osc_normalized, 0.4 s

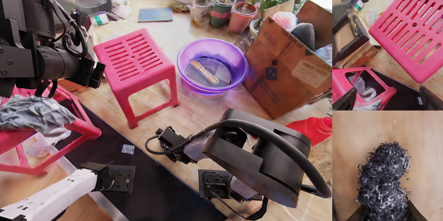R 145 -13 16, 17 24 -96, 79 -62 -2, 42. L 292 242 415, 67 16 -73, -18 -91 -37, 91. Camera 24 -9 695, 44 4 -90, 5 -100 -3

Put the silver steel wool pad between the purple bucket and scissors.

[0.001, 0.001, -0.002, 0.002, 0.005, -0.001, 1.00, 0.000, 0.000, 0.000, 0.000, 0.000, 0.000, -0.99]
